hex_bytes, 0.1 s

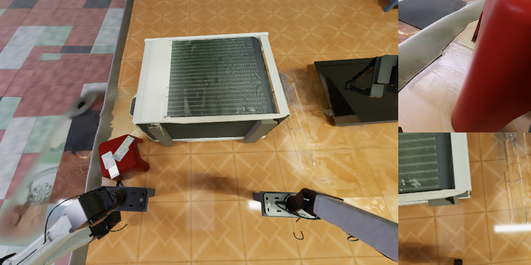R 372 254 198, 1 90 45, 100 1 -6, 92. L -501 816 -18, -45 34 82, 84 -16 53, 92. Camera 890, -2 94 34, 100 2 0

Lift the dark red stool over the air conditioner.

8008008008008008000007F7815821800826815000
